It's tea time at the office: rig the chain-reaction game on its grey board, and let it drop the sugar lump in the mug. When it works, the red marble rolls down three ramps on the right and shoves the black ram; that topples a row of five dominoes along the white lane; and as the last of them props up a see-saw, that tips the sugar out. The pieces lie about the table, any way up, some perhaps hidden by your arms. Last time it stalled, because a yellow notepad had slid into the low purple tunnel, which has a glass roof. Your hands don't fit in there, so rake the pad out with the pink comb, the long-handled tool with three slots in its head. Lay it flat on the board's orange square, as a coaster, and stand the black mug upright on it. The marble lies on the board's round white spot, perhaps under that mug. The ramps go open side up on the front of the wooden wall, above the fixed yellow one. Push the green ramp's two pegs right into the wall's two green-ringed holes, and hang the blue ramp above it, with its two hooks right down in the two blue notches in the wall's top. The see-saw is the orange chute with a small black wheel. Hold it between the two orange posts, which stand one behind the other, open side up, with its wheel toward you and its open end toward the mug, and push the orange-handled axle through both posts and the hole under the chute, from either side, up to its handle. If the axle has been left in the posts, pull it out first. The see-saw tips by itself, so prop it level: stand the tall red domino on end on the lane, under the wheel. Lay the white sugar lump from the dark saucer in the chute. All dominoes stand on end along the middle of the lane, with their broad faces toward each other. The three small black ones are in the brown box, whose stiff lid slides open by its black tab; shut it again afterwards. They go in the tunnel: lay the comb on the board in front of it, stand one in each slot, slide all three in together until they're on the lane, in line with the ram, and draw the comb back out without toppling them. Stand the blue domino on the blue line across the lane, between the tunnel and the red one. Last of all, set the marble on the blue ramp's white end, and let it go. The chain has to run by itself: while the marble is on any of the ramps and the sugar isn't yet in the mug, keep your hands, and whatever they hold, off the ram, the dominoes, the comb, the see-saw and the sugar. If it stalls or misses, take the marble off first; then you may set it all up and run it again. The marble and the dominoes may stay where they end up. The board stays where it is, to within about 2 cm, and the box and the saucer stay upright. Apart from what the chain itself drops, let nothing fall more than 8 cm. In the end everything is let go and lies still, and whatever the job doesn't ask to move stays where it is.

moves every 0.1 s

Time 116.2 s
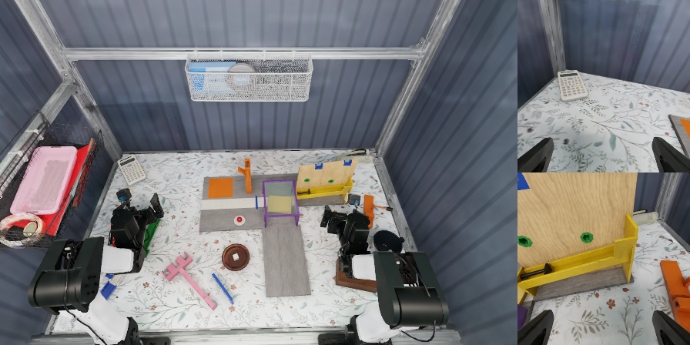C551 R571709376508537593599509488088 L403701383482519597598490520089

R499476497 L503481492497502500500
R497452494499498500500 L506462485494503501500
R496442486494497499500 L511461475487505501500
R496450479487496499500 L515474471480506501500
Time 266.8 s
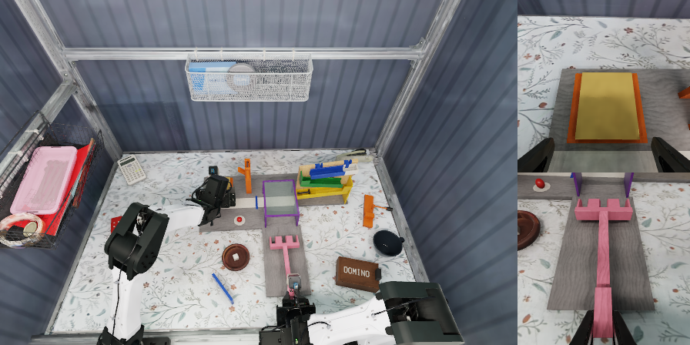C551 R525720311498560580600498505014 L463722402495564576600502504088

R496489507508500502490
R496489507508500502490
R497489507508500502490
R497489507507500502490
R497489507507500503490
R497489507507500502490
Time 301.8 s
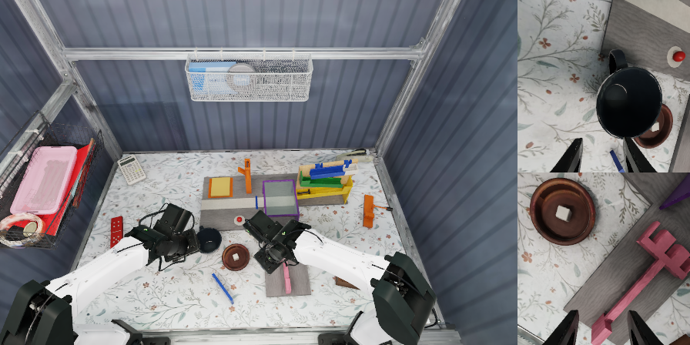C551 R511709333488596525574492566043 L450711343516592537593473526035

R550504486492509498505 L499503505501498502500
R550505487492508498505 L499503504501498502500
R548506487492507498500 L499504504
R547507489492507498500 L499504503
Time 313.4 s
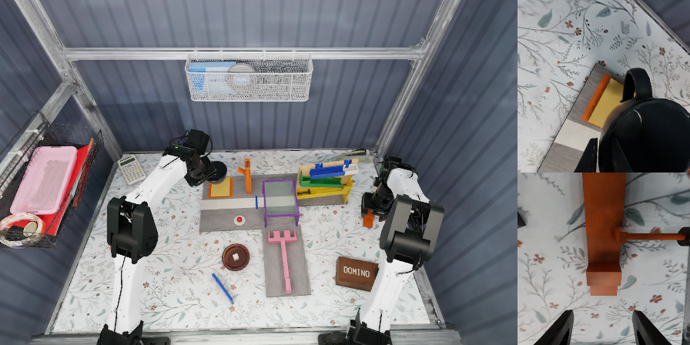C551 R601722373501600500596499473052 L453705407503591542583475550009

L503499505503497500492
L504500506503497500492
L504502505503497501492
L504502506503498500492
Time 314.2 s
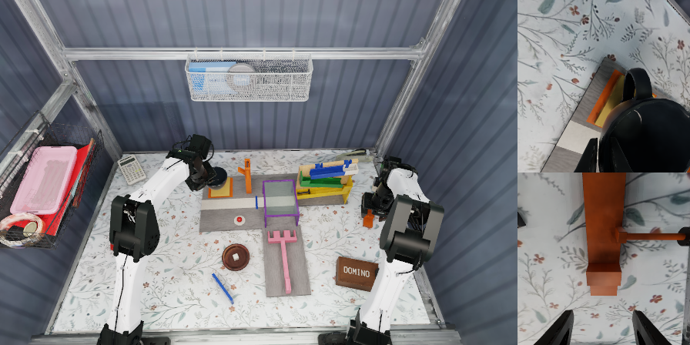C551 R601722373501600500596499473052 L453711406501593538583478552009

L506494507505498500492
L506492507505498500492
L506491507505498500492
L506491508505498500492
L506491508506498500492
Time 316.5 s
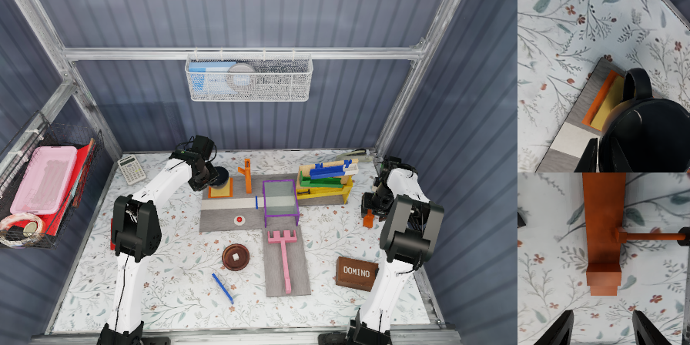C551 R601722373501600500596499473052 L454711407500592540582477552009

L500493504
L500493504
L500493503
L500494502
L499494502
L499494502
L500494502
L499494502
L499494502
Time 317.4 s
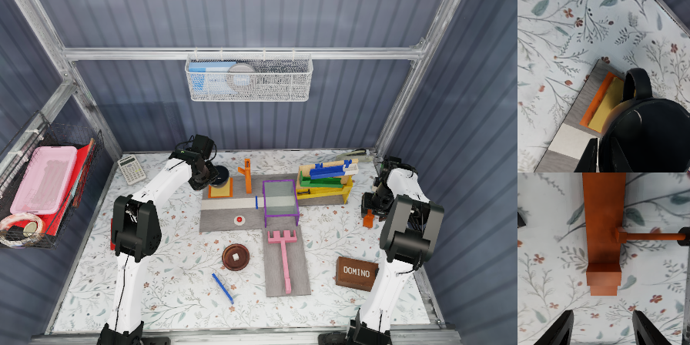C551 R601722373501600500596499473052 L454711407501591541582476552009

L499495501
L499496501
L499496501
L499496501
L499496501
L499496501
L499496501
L500496501
L501502499498494501492
L502507497495490501492
L501510497494490502492
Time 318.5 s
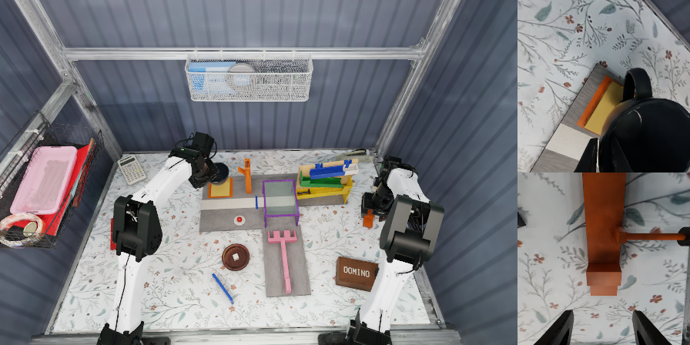C551 R601722373501600500596499473052 L455708409500591542579475555009

L502519495493492502492
L501525492492494502492
L501525493493495502492
L500522495495496502492
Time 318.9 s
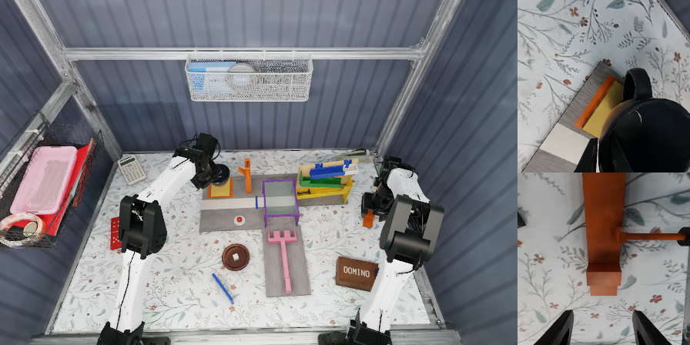C551 R601722373501600500596499473052 L455712409497592539576477560009

L500519496497497502492
L500518496497498502492
L500518496497499502492
L500518494496499502492
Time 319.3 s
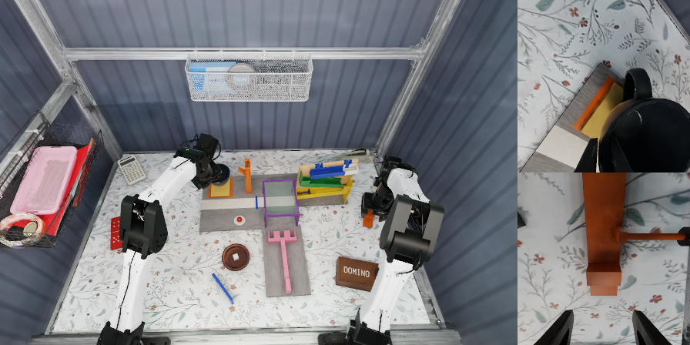C551 R601722373501600500596499473052 L456712410497592540576476561009

L500519493496499502492
L500519493496499502492
L500518493496500502492
L500516493496500502492
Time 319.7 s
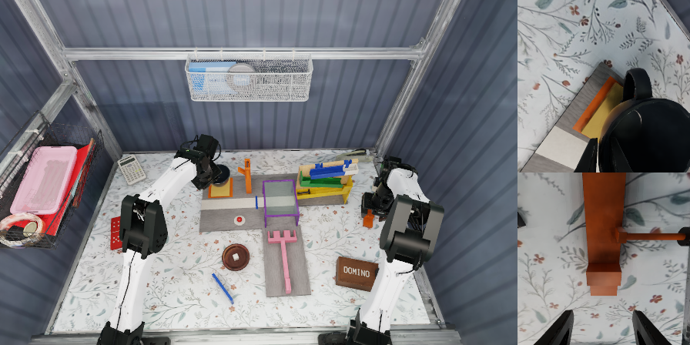C551 R601722373501600500596499473052 L455713410497592540575476561009

L500515494496500502492
L500515493496500502492
L500515493496500502492
L500515493496500502492
L500515493496500502492
L500515493496500502492
L500514494496500502492
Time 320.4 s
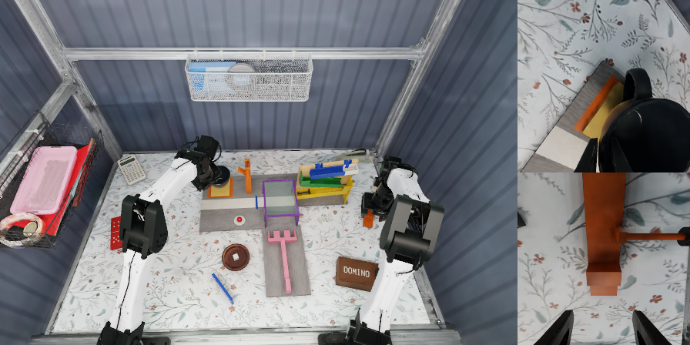C551 R601722373501600500596499473052 L456714409496592539576477561009

L500511495497500502492
L499508497
L498505497
L498504498
L498504498
L498504498
L498504498
L498504498
L498504498
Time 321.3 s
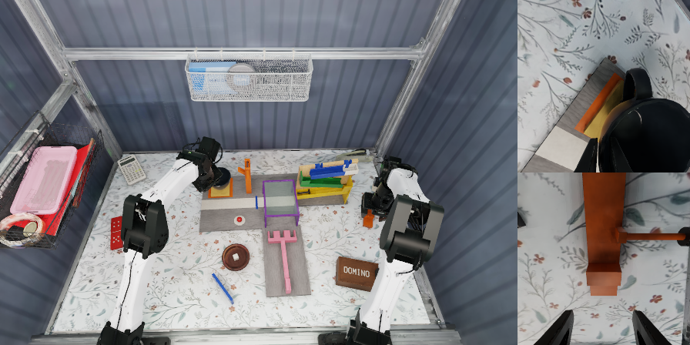C551 R601722373501600500596499473052 L456716408496593538576479561009

L499504498
L499503498
L499501498
L499501498
L499501498
L499501498
L499501498
L499501498
L499501498
L499501498
L499501498
L499501498
R499508499501500501500 L499501498
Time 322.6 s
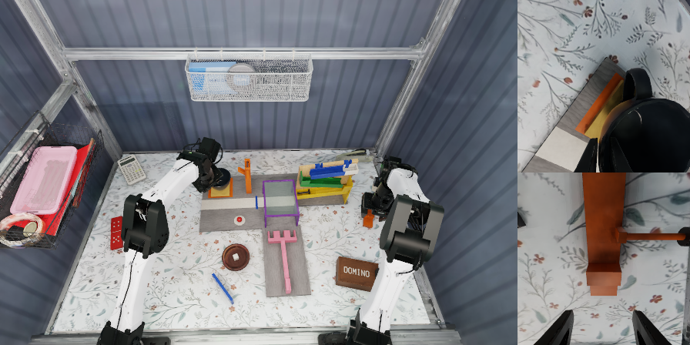C551 R601722373501600500596499473052 L456717408495593537576479561009

R499515499 L499501498
R499520499 L499501498
R498520499501500502500 L499501498
R499516500 L499501498
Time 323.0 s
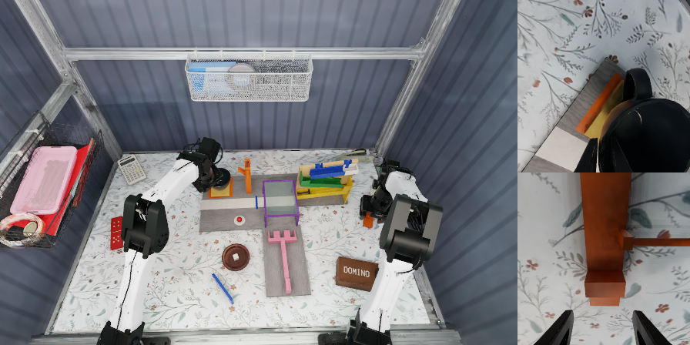C551 R601726373500600501596500473052 L456717408495593537576479562009

R500514500 L499501498
R501513501502500501500 L499501498
R500514501 L499501498
R500514500 L499501498
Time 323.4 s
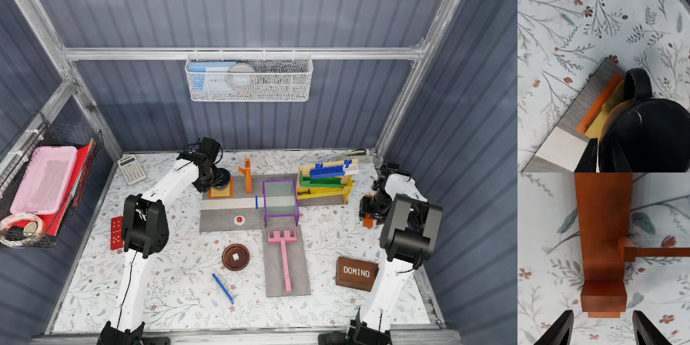C551 R601729374500600502596500473052 L456717408495593537576479562009

R499513499
R499513498499499502500 L499501498
R498511496
R499508497
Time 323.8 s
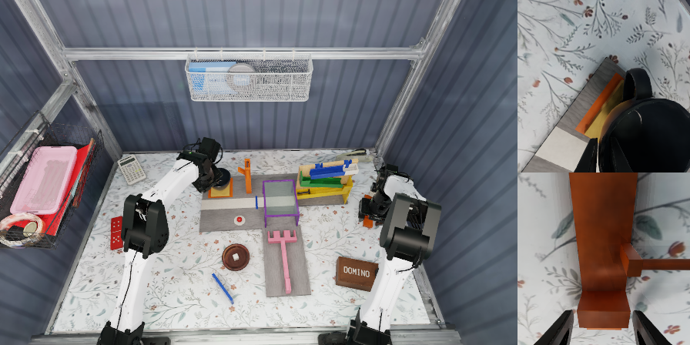C551 R601731374500600502596501472052 L456717408495593537576479562009

R499505497
R498504497
R499504497
R498504497
R498504497
R498504497
R498504497
R498504497
R499504497
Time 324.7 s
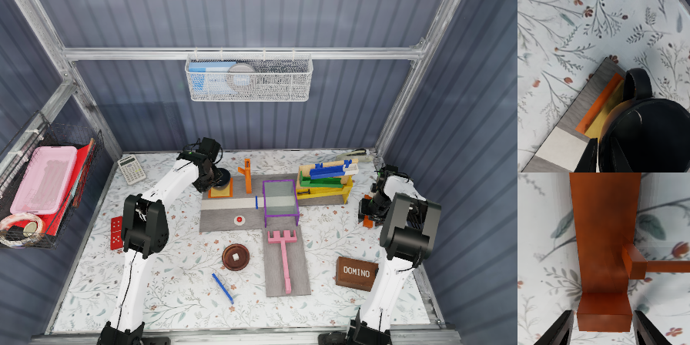C551 R601732374499600502596501473052 L456717408495593537576479562009

R499503498
R500502499
hold
hold
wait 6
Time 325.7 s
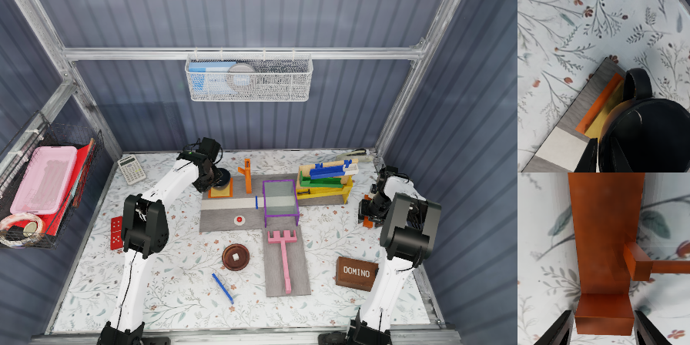C551 R601732374499600502596502473052 L456717408495593537576479562009

R500500500500500500460
R500500500500500500460
R500500500500500500465
R500500500500500500468
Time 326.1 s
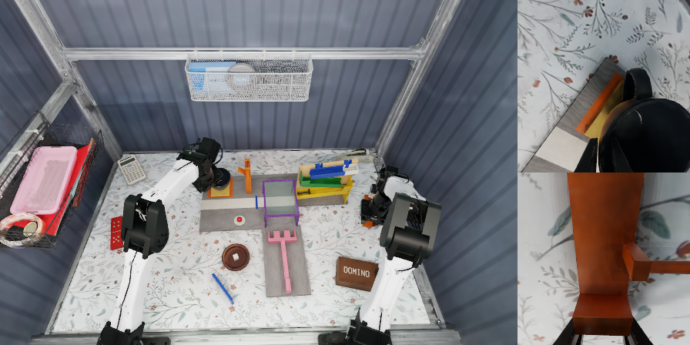C551 R601733374499600502596502473032 L456717408495593537576479562009

R500500500500500500468
R500500500500500500468
L500500500500499499514
L501500500500499499514
R503485501501499497490 L501493500501499499534
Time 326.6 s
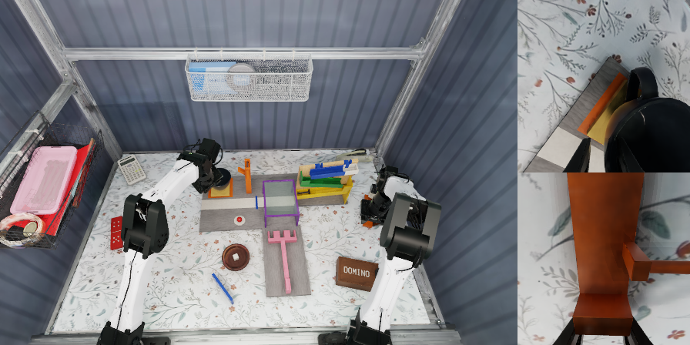C551 R601733374499600502596502473032 L455717408494593537576480562021

R506470502503498495490 L502482500502499498523
R509458503504497493490 L502475500503499498513
R510455491509492489490 L505465501505502497500
R511455480514488485490 L509455502508505497500
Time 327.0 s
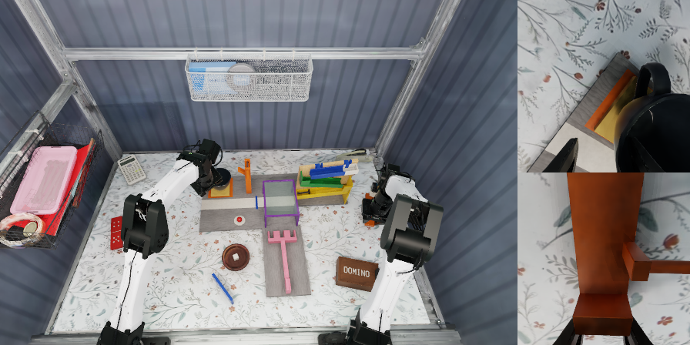C551 R601728371502600503597499478032 L454717405493594533576483563044

R503461473516484482490 L514445500512510495500
R499469479518482481490 L518439496515515493500
R495474489519482481490 L515445493517520493500
R491475494519482480490 L511452496519523492500
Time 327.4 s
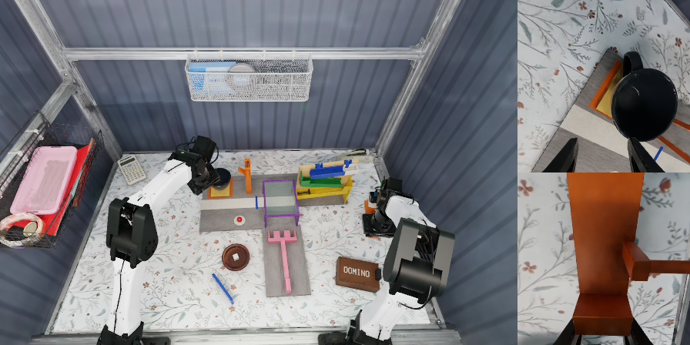C551 R599723358512599512599489491032 L455707401497592539581479555044

R487471496520483480490 L512459499521525493500
R485469497520484480490 L515461501522527493500
R482468497520485481490 L516459503523527493500
R479468497519485481490 L515456504524528493500
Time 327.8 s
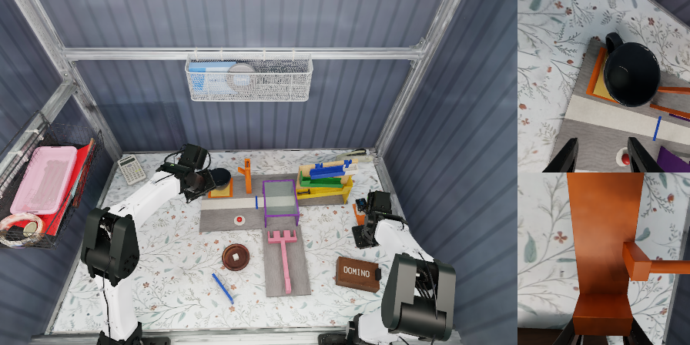C551 R590718351523593530596473509032 L456702393511587548591472530044

R474468497519486482490 L514454503524528493500
R471468498519487483490 L514455501524528493500
R482472503516493487490 L513460505520521493500
R482472504516494488490 L513462503520521493496
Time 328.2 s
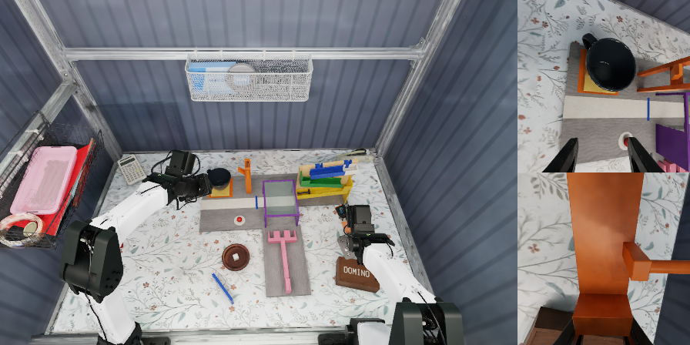C551 R580713348529585544589459521032 L457697389524580555594467507043

R478471504517493488490 L513461501520523494500
R481474504515494490490 L511466501517520494500
R477470505517494491490 L511461500519520494500
R476467507518494490490 L512460499520521494500
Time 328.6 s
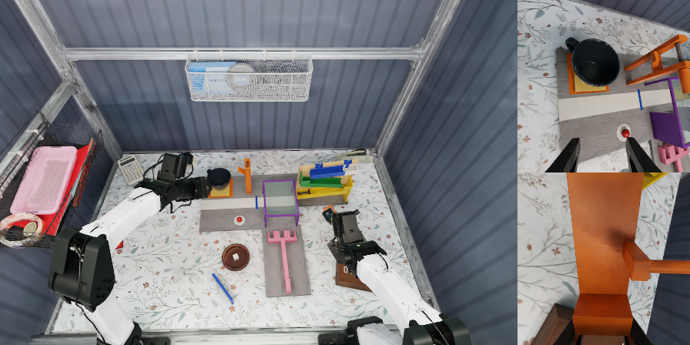C551 R572710347530579553582450528032 L457694387533576556594466492041

R477470506517495491490 L511464498518519494500
R475467509518495492490 L511462498518520494500
R475466512518496492490 L511462499519521494500
R473465513518495493490 L511464497518520494500
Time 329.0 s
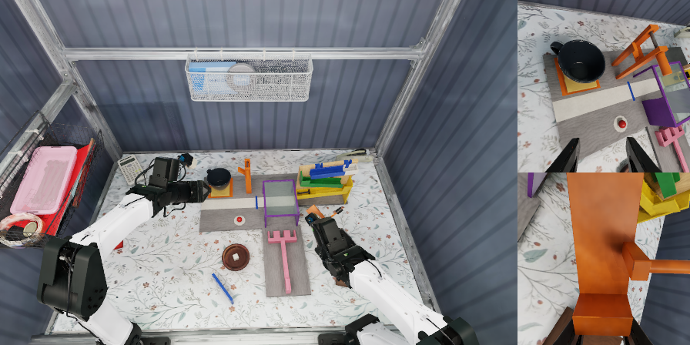C551 R561705347529570565570438535032 L457691383544570556590465474041

R468462513519493492490 L510463494519521494500
R467459514520493492490 L511461493520523494500
R469459514519494493490 L510462494519521494500
R468457515520493494490 L511461494519522494495
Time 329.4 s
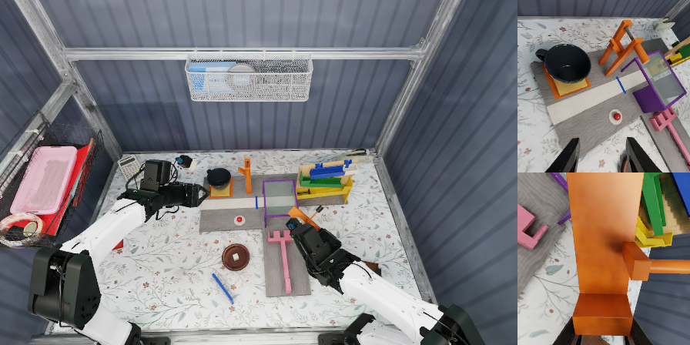C551 R551702347527563573559430539032 L457688379552566554585466459041

R466457515520493494490 L511462492519522494495
R466459514519493495490 L510464492518521494500
R463458514519492495490 L510465488518522493500
R461457515519491495490 L510465484517524493500
